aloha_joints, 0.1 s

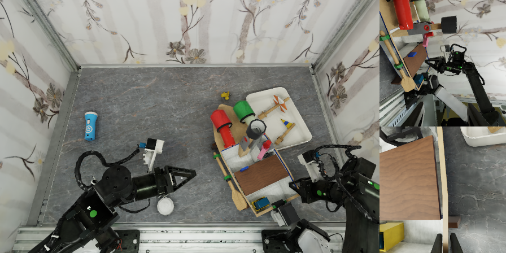R joints -33 54 39 -67 -32 -45, 166 -307 99, 36 40 -84, 29 -91 -31, 10. L joints -45 43 33 0 28 -78, 152 39 268, 28 -94 -18, -10 -21 97, 54. Camera 2 36 858, 45 0 -89, 0 -100 0
[-0.790, 0.745, 0.580, -0.001, 0.485, -1.359, 0.53, -0.584, 0.939, 0.682, -1.165, -0.560, -0.785, 0.10]

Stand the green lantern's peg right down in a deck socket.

[-0.790, 0.745, 0.580, -0.001, 0.485, -1.359, 0.53, -0.581, 0.933, 0.683, -1.169, -0.561, -0.781, 0.00]
